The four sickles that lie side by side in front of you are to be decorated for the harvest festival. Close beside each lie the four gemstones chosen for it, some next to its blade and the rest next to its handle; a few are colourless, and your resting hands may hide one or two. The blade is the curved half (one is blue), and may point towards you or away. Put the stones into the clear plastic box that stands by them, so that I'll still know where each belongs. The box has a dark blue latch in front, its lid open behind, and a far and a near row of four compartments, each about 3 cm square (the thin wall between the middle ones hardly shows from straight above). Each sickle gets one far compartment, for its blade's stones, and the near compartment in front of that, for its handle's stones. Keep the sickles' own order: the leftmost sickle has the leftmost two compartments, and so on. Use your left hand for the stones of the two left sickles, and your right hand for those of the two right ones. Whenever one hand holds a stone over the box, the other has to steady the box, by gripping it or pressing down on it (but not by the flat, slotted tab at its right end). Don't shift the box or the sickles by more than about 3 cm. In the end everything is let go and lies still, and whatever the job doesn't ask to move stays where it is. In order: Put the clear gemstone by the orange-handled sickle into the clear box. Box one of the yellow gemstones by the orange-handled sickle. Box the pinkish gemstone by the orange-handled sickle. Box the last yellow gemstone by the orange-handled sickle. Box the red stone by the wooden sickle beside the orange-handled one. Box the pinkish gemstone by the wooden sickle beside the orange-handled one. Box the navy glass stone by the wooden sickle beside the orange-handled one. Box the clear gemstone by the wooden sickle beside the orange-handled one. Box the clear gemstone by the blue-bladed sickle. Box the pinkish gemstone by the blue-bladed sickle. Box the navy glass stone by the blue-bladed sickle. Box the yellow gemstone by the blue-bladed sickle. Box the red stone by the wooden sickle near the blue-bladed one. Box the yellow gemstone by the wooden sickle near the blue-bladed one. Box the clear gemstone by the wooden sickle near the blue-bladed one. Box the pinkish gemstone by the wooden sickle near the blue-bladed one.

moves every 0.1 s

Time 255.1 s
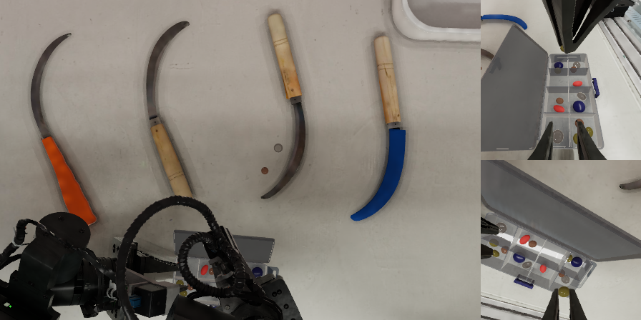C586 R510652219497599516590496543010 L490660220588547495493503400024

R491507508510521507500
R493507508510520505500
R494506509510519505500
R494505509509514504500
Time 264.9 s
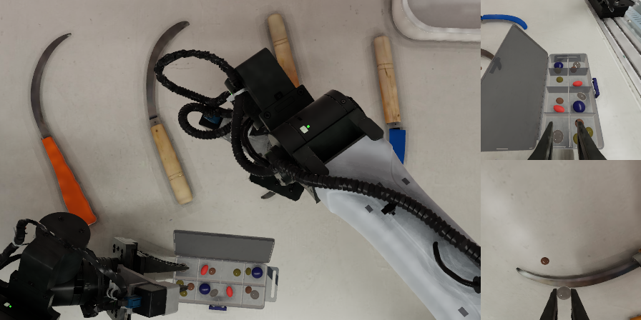C586 R520654262498600502542499591012 L490660220588547495493503400024

R483456458505519504500
R486466460504521503500
R487471463504522503500
R488475465505523503500
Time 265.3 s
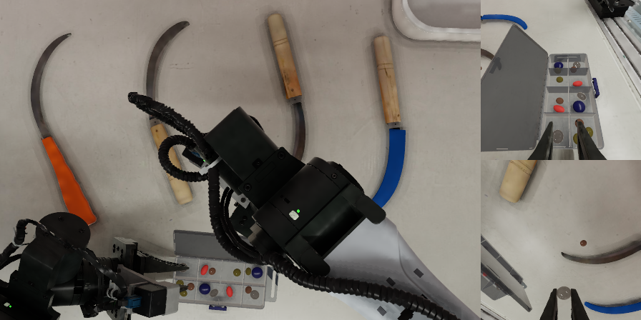C586 R514645248495600504555499583012 L490660220588547495493503400024

R488476465506523503500
R488481465507523504500
R487486466508523504500
R488496468508524504500
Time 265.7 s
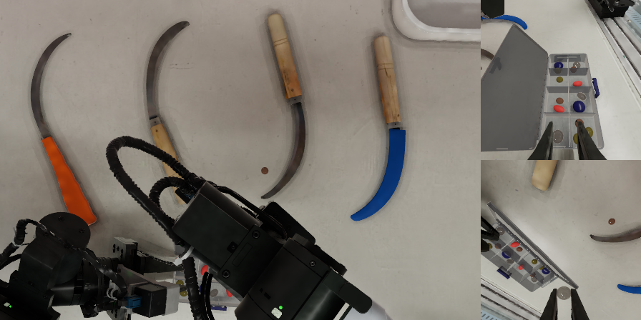C586 R511642234496600506569499573012 L490660220588547495493503400024

R486503472509524505500
R486509479510524506500
R486512484511524506500
R486510491512524508500
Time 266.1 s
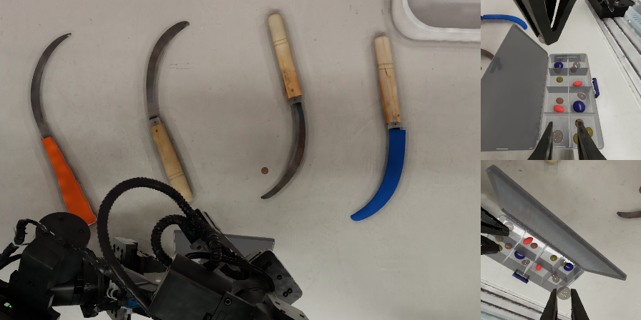C586 R508649224498599510581496559012 L490660220588547495493503400024

R486509495512524509500
R487506499512524509500
R488504502512523509500
R489503504512523508500
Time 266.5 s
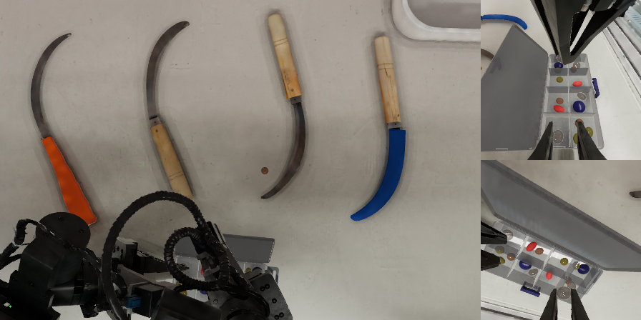C586 R507654220497599515590495544012 L490660220588547495493503400024

R491503505511522507500
R493503506510521507500
R494504507510520506500
R496506506509515504500
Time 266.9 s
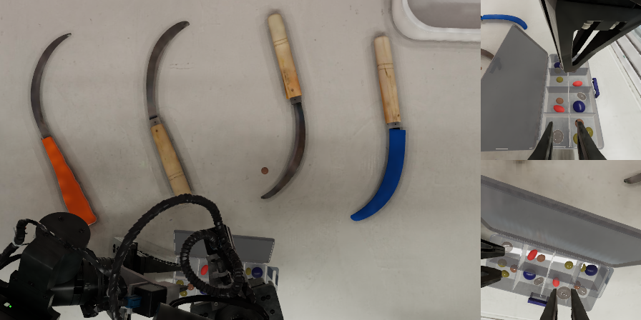C586 R506656219496598522597498525012 L490660220588547495493503400024

R496506506508511503500
R497503507507507502500
R497499507506504502500
R497497507506503501500
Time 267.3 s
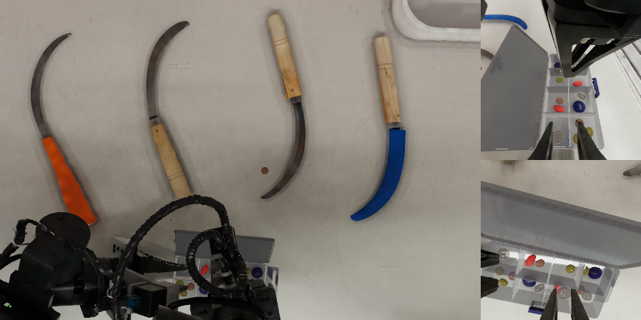C586 R506658219496597523598499520012 L490660220588547495493503400024

R498497506506502501500
R498500506506502501500
R498503506506502501500
R498503505505501500500
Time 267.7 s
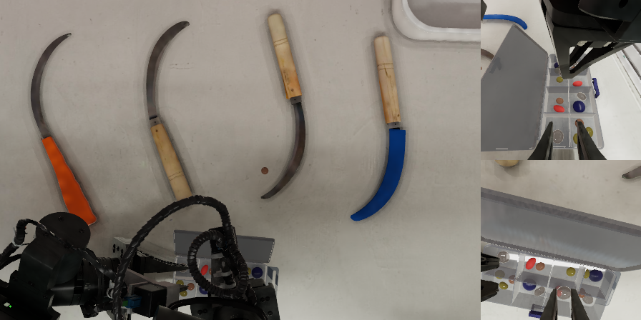C586 R506659220496597525598499519012 L490660220588547495493503400024

R498502504504501500500
R498500504504501500500
R498498503504501501500
R499498503504501501500
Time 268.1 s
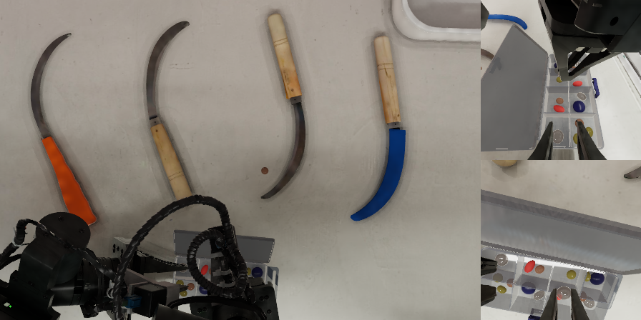C586 R505660220496597525598499518012 L490660220588547495493503400024

R499498503503501500500
R499498503
R499497502
R499498502
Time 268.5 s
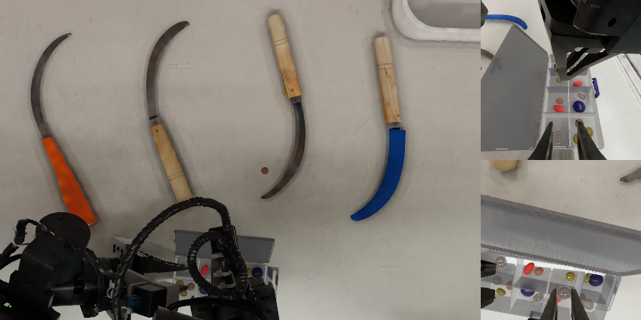C586 R506660221497596528598498518012 L490660220588547495493503400024

R498498501
R498498501
R498498500
R498498500
R498498500
R498498500
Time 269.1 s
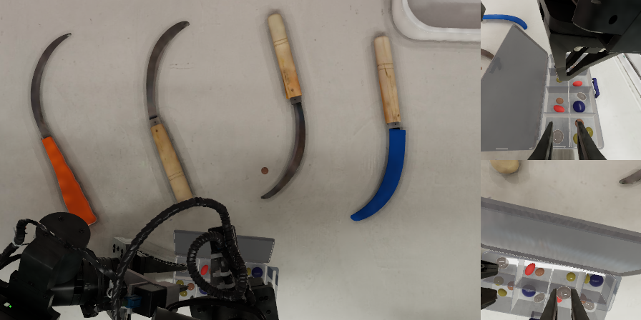C586 R505659221497596528598498517012 L490660220588547495493503400024

hold
hold
hold
hold
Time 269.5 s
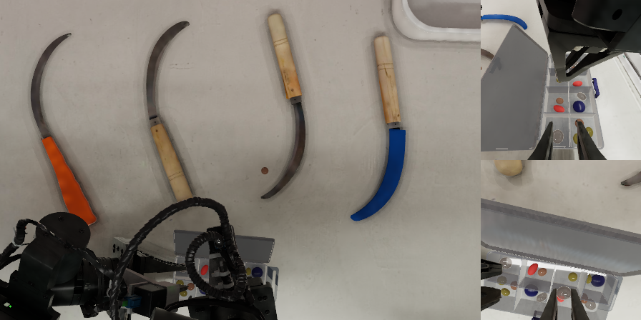C586 R505659221496596528598499517012 L490660220588547495493503400024

R500501500500499500514
R500501500500499500513
R500501500500500500509
hold
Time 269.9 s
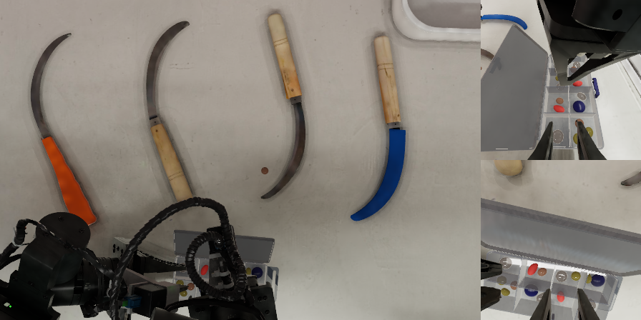C586 R505659221496596528598499517025 L490660220588547495493503400024

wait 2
R508488500
R515476500
R515465505499495500500
R512456511499491500500
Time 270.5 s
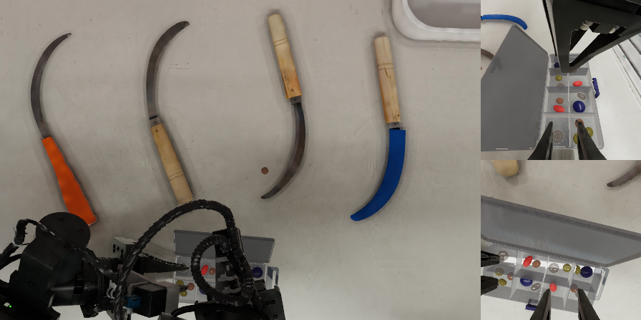C586 R507656221497596528598497519025 L490660220588547495493503400024

R510455524497485499500
R512457533495480497500
R515466536493476496500
R515473534493473495500
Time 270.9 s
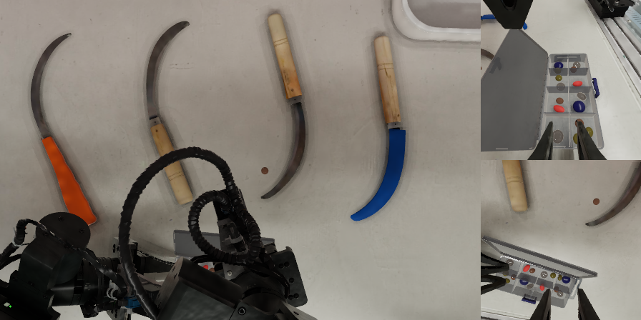C586 R510643232496597526595496530025 L490660220588547495493503400024

R514485530492471495500
R512496530491470495500
R511510530491470494500
R510518530491469495500
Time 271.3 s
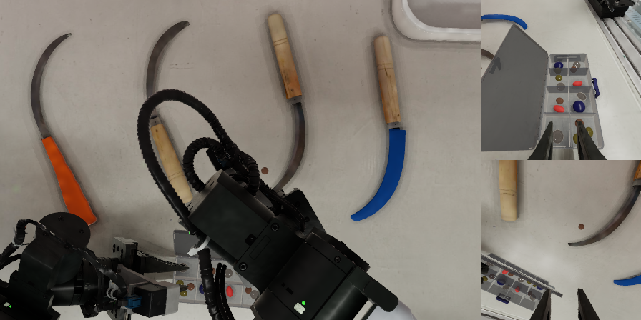C586 R514640244496598519586494551025 L490660220588547495493503400024

R507523527492469497500
R504524527492470498500
R501526524493470499500
R499526523494471500500
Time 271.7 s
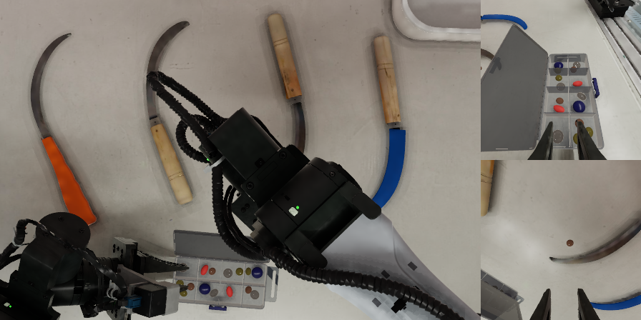C586 R518650254501600508566493574025 L490660220588547495493503400024

R498524518494471501500
R498522515494472501500
R496518512494473501500
R496516508494473501500
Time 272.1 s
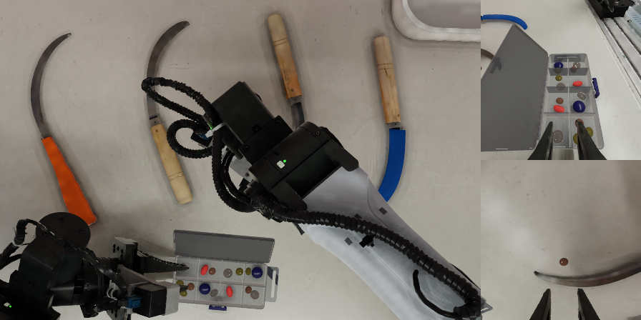C586 R518657258503600503548496588025 L490660220588547495493503400024

R496513505495478501500
R498511503495483502500
R499510502496489502500
R498509502497494503500
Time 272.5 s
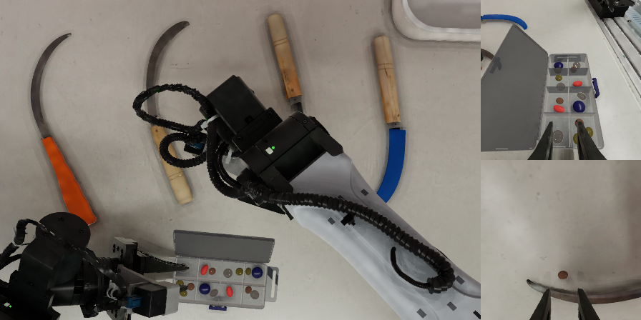C586 R518662259505600500530498595025 L490660220588547495493503400024

R498506501497497504500
R498504501498499504500
R498503500498499504500
R499503500497500503500
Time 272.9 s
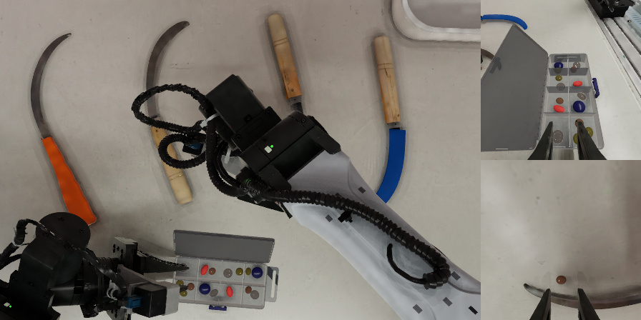C586 R517663259504600501528498596025 L490660220588547495493503400024

R500503499497500503500
R500503498497500503500
R500505498497500503500
R500508498
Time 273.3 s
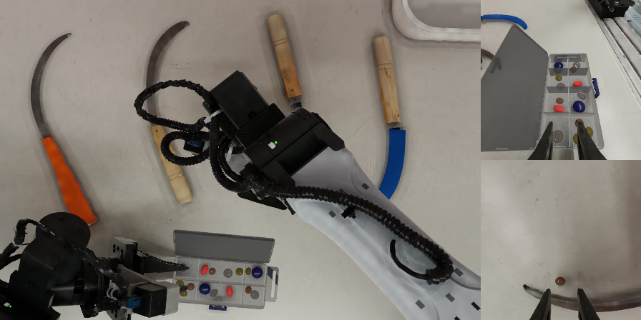C586 R517663260502600500528500596025 L490660220588547495493503400024

R500511497
R501512496
R502510496
R502506497
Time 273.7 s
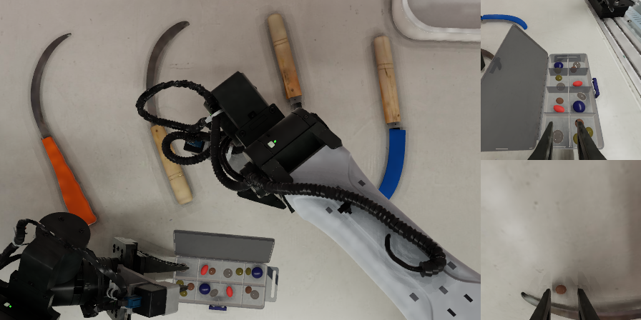C586 R517665260501600499528501596025 L490660220588547495493503400024

R502504497
R502504497
R502503497
R501502498
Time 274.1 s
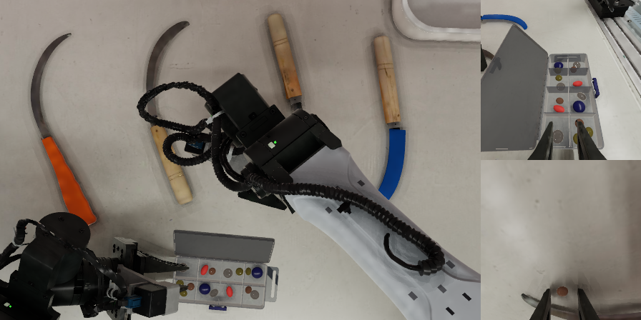C586 R517666259501600498528501596025 L490660220588547495493503400024

hold
hold
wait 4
R501500500500500500482
R500500500500500500482
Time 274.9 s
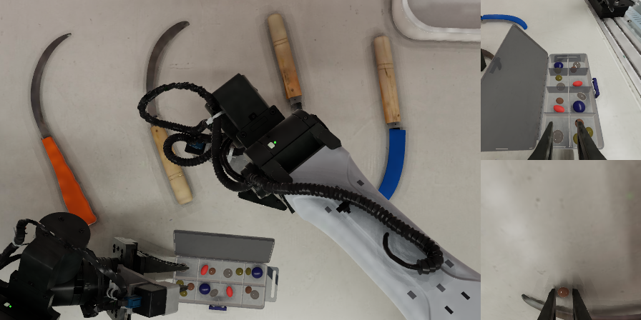C586 R517666259501600498528502596012 L490660220588547495493503400024

R500500500500500500492
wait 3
R500494500501502500500
R500489500501503500500
R500476495502509501500
R500463491504514502500
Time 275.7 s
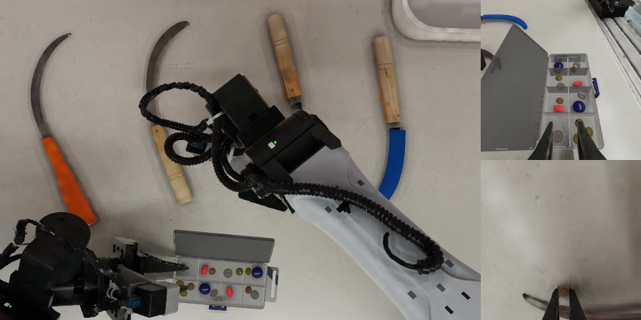C586 R518665258502600497531502595009 L490660220588547495493503400024

R499448482505518504500
R498438474507520505500
R495440464507521505500
R495447456506521504500
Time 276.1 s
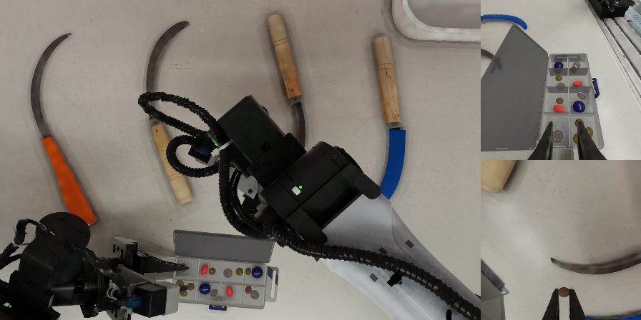C586 R517650251496600503547499588009 L490660220588547495493503400024

R497460456505522503500
R498468460505523502500
R495478463505524503500
R491485465506525503500
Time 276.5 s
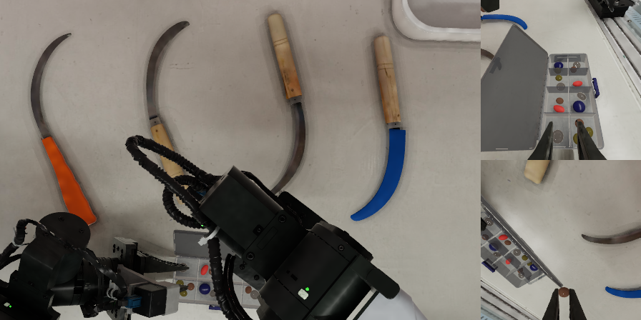C586 R515642237495600505562499579009 L490660220588547495493503400024

R487497468507525504500
R483505473508525504500
R482511482510525505500
R480512489511526507500
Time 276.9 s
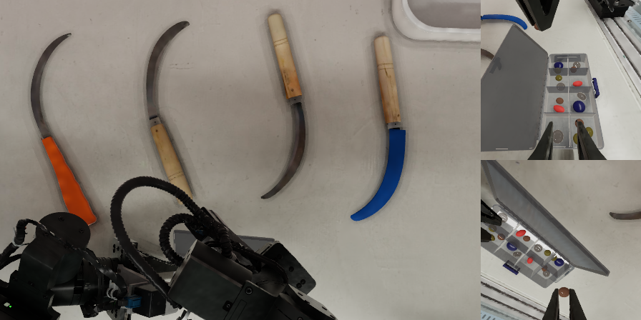C586 R512647225497600508576497565009 L490660220588547495493503400024

R481511495512526508500
R482510499511525508500
R484509502511525508500
R486509503511524507500
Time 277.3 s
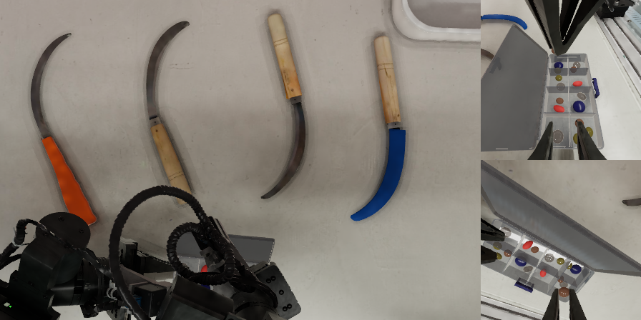C586 R509652222496599514587497550009 L490660220588547495493503400024

R489508503511524506500
R490507504511524506500
R492505506510523506500
R493504506510521506500
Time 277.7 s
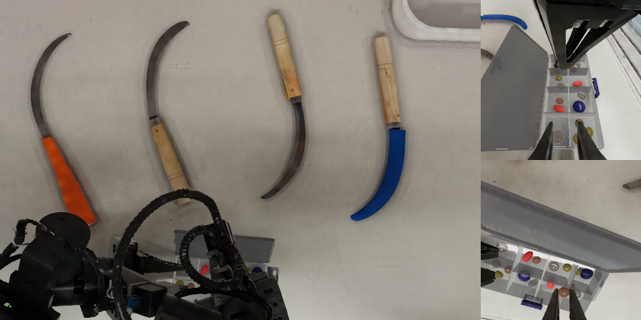C586 R507657221497598521596497529009 L490660220588547495493503400024

R495503506509516505500
R495503506508511503500
R496500506507507502500
R496498507506504502500
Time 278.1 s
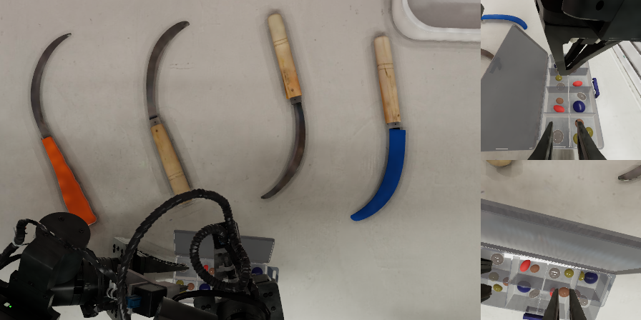C586 R507659221497597523598498519009 L490660220588547495493503400024

R496495506506502502500
R497495505506502501500
R497498505506502501500
R498501505506501501500
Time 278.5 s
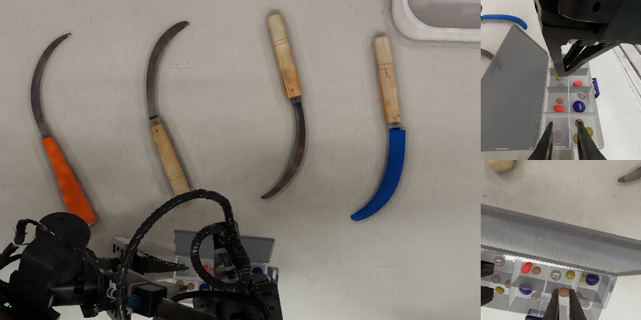C586 R506659221497597525598499518009 L490660220588547495493503400024

R498502504505501501500
R499501503504501500500
R497498503503501501500
R497497503503500501500
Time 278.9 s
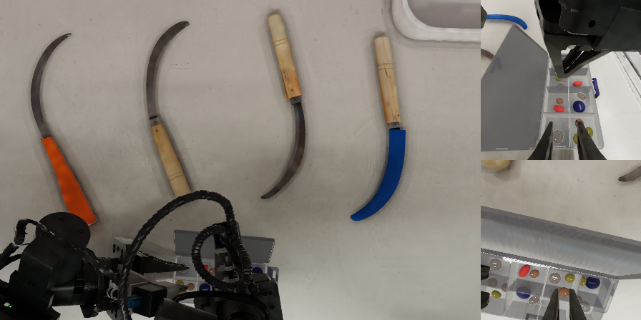C586 R507660221497597525598499518009 L490660220588547495493503400024

R497497503503500501500
R498497503503500501500
R498497502503500500500
R499497502
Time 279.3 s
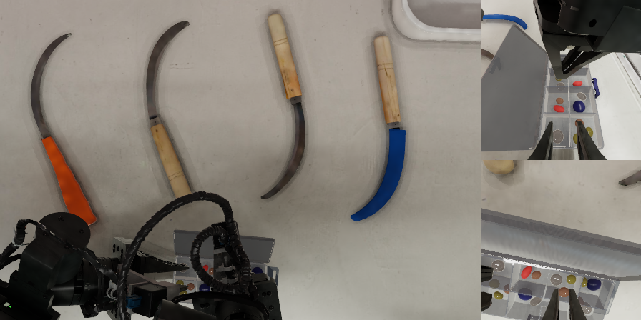C586 R506660222496596527598499518009 L490660220588547495493503400024

R499498501
R499498501
R499498501
hold
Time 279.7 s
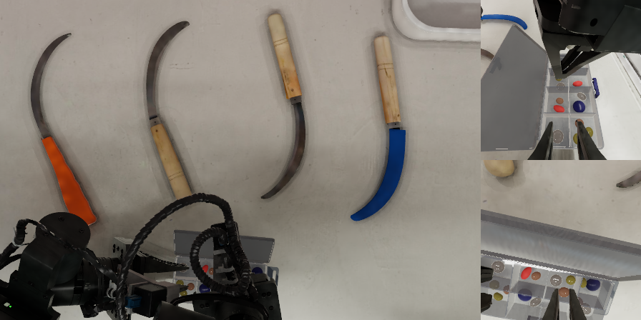C586 R506660222497596528598498518009 L490660220588547495493503400024

hold
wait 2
R499499500500500501522
R499499500500500501522
R499499500500500501513
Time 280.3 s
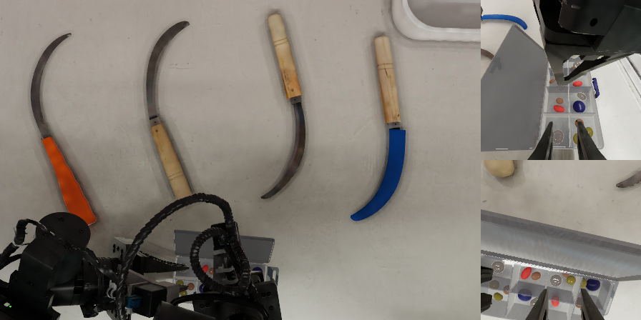C586 R506660222497596528598498518030 L490660220588547495493503400024

hold
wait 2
R502487500
R504474500
R513464499 L500501499
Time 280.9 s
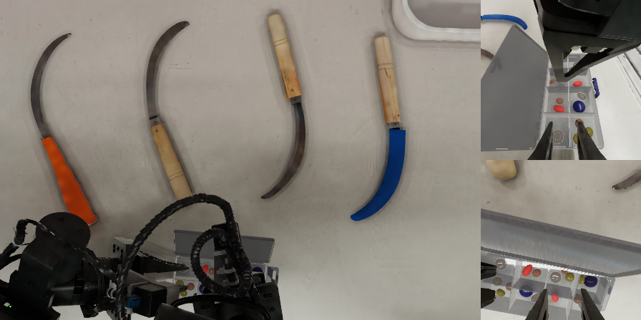C586 R506657222496596529598499518030 L490660220588547495493503400024

R520458498 L500500499
R527465497 L502495498
R531474496499500497500 L504490497
R530484497498500496500 L505484497
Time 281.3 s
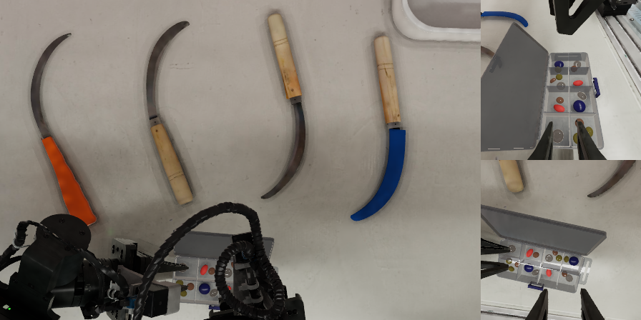C586 R511645221493595530598502517030 L489660220588548496494503400024

R529490497498500496500 L505479497
R527495497498499496500 L502470497500502497500
R526498496498499496500 L501461498501503495500
R523500497498499496500 L499456500502504493500
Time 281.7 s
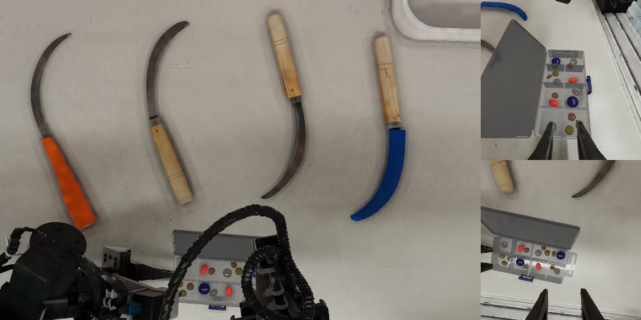C586 R517641221493595530599502517030 L487656218584554497497500400024

R521500497498499496500 L497457500503504492500
R519501497498499496500 L496464498502505492500
R518501497498499497500 L497466495502506492500
R517502498498499497500 L500467496502507491500
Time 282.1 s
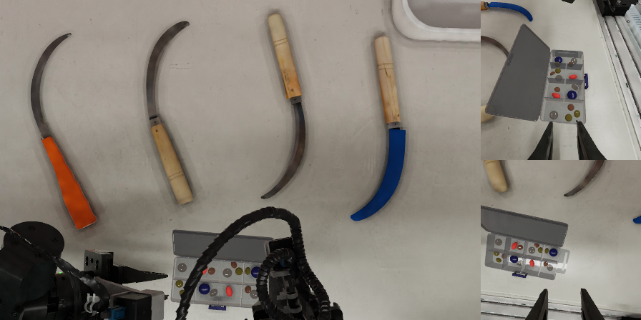C586 R520639220494595530599501517030 L483652218583556499500499400024

R517502498498499497500 L501465497504507489500
R516502498498499497500 L503466498504507489500
R516502497498499497500 L504466498505507488500
R514503497498499498500 L505466500505507488500
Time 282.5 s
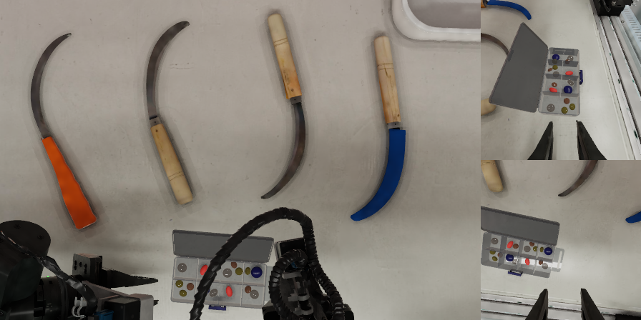C586 R523638220494595530599501517030 L480650217582557497499496400024

R511504498498499498500 L505466501506507488500
R509505498498499497500 L505465501506507488500
R508506498498499497500 L506465501507507488500
R508506498498499497500 L507467501507506487500
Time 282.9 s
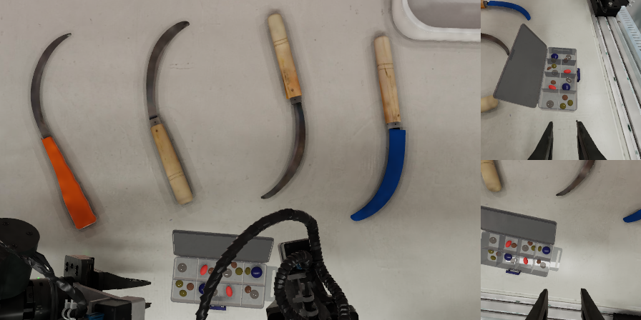C586 R524638220494595530599500517030 L478648216582557496498496400024

R507506498498499498500 L509469502506506487500
R506505499498499498500 L511471503506506487500
R504502499 L511472503506506488500
L512471504507505488500
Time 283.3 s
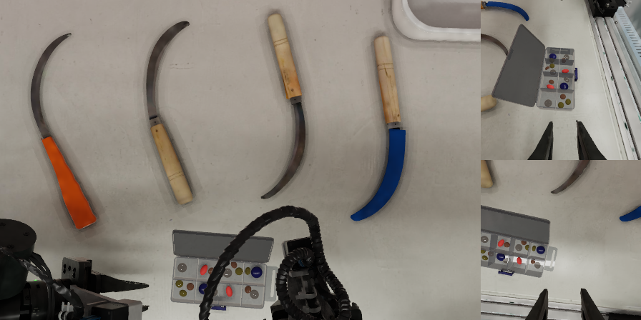C586 R525639220496596529598498518030 L478647216582556496498496400024

L512471505507505488500
L511474504506505488500
L509480502504504490500
L506488499502503493500
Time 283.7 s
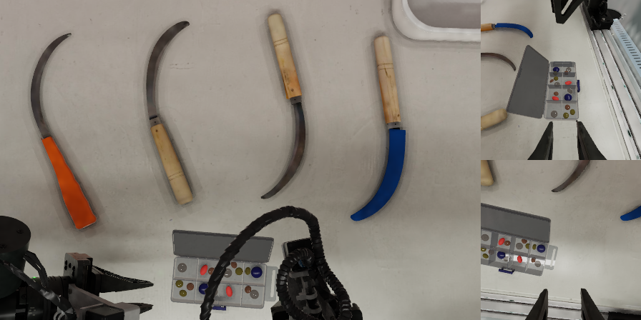C586 R525639219496596528598499518030 L480642217586550496494501400024

L503493499501502496500
L501496499
hold
hold
